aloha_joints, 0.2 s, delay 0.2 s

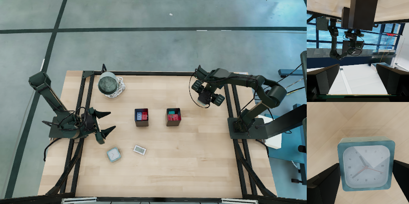R joints -40 91 53 -51 0 -93, 172 -274 65, 0 0 -100, 63 78 0, 58. L joints -51 30 0 17 -75 -21, -10 243 181, 40 -92 -6, 91 40 -14, 80. Camera -302 38 1056, 41 -1 -91, 0 -100 1
[-0.891, 0.528, 0.000, 0.291, -1.314, -0.365, 1.00, -0.700, 1.591, 0.919, -0.897, 0.000, -1.626, 0.73]

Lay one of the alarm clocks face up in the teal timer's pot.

[-0.891, 0.528, 0.000, 0.291, -1.314, -0.365, 1.00, -0.609, 1.657, 1.084, -0.988, 0.000, -1.643, 0.22]
